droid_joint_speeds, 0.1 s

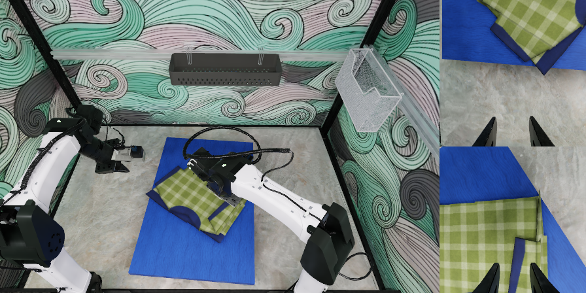R joints 48 98 90 -72 24 83, 283 -90 198, 42 -15 -89, -57 -81 -14, 34. L joints -1 97 96 -74 21 88, 355 241 224, 23 -36 -91, -97 -2 -24, 35. Camera -117 -55 885, 64 0 -77, 0 -100 1

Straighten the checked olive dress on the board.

[0.18, 0.23, 0.22, -0.21, 0.10, 0.36, 0.63, -0.03, 0.12, 0.15, -0.17, 0.06, 0.28, 0.63]
